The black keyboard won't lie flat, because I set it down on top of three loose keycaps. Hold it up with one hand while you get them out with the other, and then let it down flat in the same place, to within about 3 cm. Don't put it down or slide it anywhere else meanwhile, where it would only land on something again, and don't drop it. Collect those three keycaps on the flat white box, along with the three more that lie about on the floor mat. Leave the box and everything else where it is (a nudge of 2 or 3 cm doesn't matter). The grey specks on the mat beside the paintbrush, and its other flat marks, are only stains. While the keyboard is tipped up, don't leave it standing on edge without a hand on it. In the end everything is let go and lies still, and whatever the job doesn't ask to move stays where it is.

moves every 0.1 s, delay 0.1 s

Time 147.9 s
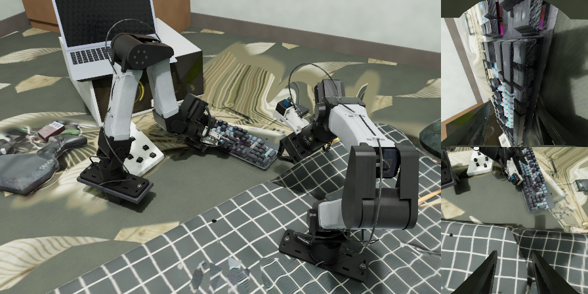C539 R538660437460579547576500565055 L488701514541565564462576447072

L497508496496499502500
L497508496496499502500
L498508496496499502500
L498508496496499502500
L497508496496499502500
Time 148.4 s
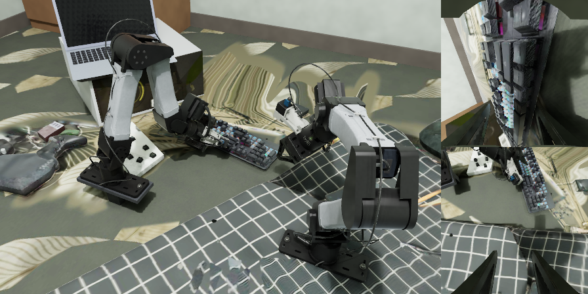C539 R538660437460579547576500565055 L488701514541566564461576447072

L497508496496499501500
L498508496497499501500
L495510492496499502500
L493513488496499502500
L488512484496499502500
L484513479496499502500
L482513475496499502500
L480513473496499503500
L478512473495499504500
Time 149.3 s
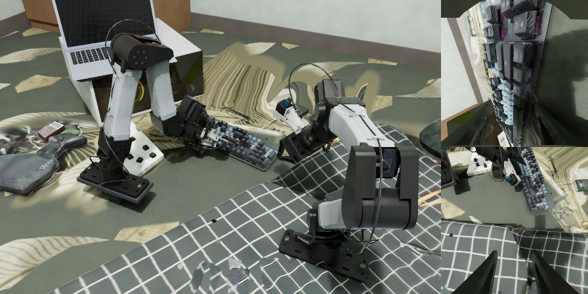C539 R538660437460579547576500565055 L487701511543564564463577448072

L477512474495498505500
L478494476495498505500
L479477479496498504500
L484456485498497502500
L487450488
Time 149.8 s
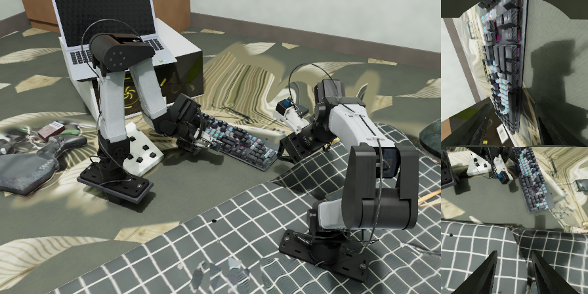C539 R538660437460579547576500565055 L482694503542567561460574446072

L491447491
L497440497501497498500
L499460499501498498500
L499483499
L495505497498498503500
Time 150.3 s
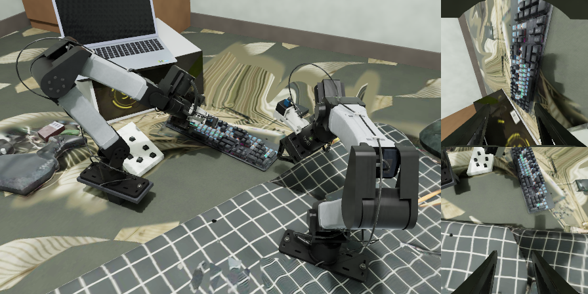C539 R538660437460579547576500565055 L481671501543565563463576447072

L493511495497498505500
L494511496497498505500
L494510496497498504500
L494510496497498504500
L494510496497498504500
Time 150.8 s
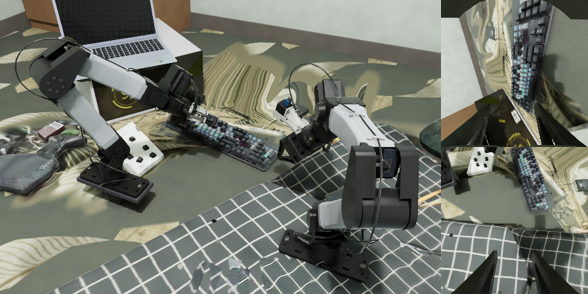C539 R538660437460579547576500565055 L481671501543565563463576447072

L494510496497498504500
L494510496497498504500
L494510496497498504500
L496507498498498503500
L497506499
L498505499
L499504499
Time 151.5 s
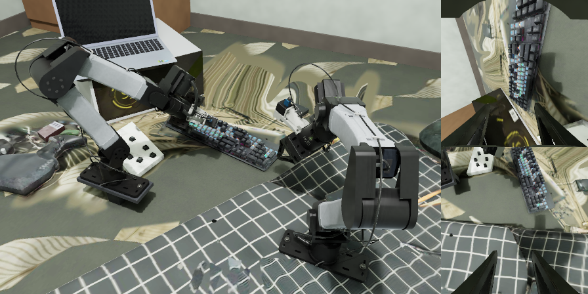C539 R538660437460579547576500565055 L480672500541567562462574445072

L499504499
L499504499
L499504500
L499504500
L499504499
L499504499
L499504499
L499504500
L499504500
L499503500
L499502500
L499502500
L499502500
L500502500
L500502500
hold
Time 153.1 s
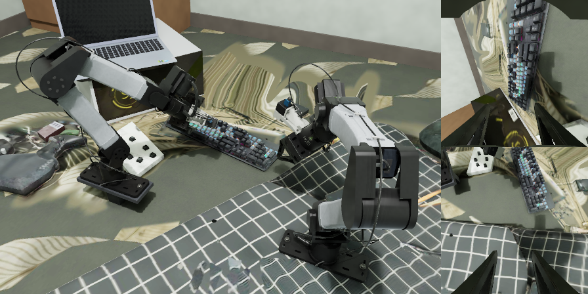C539 R538660437460579547576500565055 L479673500540568562461574444072

hold
hold
hold
hold
hold
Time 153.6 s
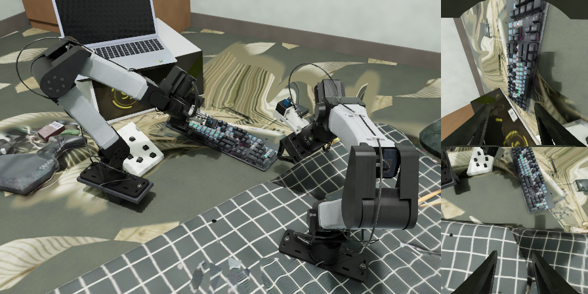C539 R538660437460579547576500565055 L479673500540568562461573444072

done
